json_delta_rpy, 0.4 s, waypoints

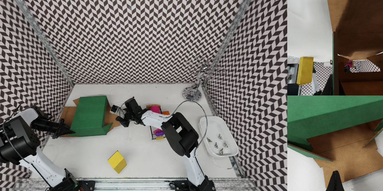R 357 121 70, 15 79 -59, 98 -21 -3, 0. L 268 370 82, 6 -73 -68, 100 5 3, 4. Camera -42 -53 797, 64 0 -77, 0 -100 -1

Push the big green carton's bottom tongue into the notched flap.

{"right": {"position": {"x": -33.6, "y": 19.3, "z": -7.3}, "rotation": {"roll": 2.6, "pitch": -2.9, "yaw": 2.2}, "grip": 0.01}, "left": {"position": {"x": 1.1, "y": 0.9, "z": -2.7}, "rotation": {"roll": 0.5, "pitch": -0.2, "yaw": -0.7}, "grip": 0.00}}
